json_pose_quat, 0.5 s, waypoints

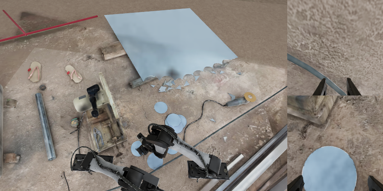R 175 59 56, 31 56 -77, 76 -63 -15, 93. L -102 15 71, 1 2 -100, -95 32 0, 31. Camera -111 44 1224, 52 1 -85, 5 -100 2
{"right": {"position": [0.175, 0.059, 0.056], "rotation": [0.203, -0.861, -0.378, -0.272], "gripper": 0.093}, "left": {"position": [-0.102, 0.015, 0.071], "rotation": [0.007, -0.583, 0.813, 0.005], "gripper": 0.031}}

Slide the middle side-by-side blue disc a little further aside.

{"right": {"position": [0.178, 0.058, 0.052], "rotation": [0.211, -0.847, -0.413, -0.261]}, "left": {"gripper": 0.032}}
